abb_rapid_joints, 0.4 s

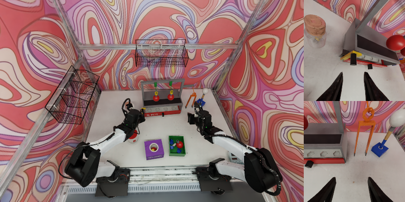R joints 18 68 30 10 13 7, 355 -230 150, 88 5 -47, 5 -100 0, 59. L joints -30 75 38 7 -12 -43, 355 145 156, 83 -23 -50, 7 -85 51, 41. Camera -140 69 891, 64 -1 -77, -2 -100 -1
T_ROB_R: MoveAbsJ [18.1,68.2,29.9,10.1,13.4,6.9], vmax, fine, tool0;
T_ROB_R: g_MoveTo 58.7;
T_ROB_L: MoveAbsJ [-29.9,75.2,38.0,6.9,-12.4,-43.0], vmax, fine, tool0;
T_ROB_L: g_MoveTo 40.5;

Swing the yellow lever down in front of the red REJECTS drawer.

T_ROB_R: MoveAbsJ [18.1,67.1,28.4,5.6,11.0,6.4], vmax, fine, tool0;
T_ROB_R: g_MoveTo 59.8;
T_ROB_L: g_MoveTo 41.6;
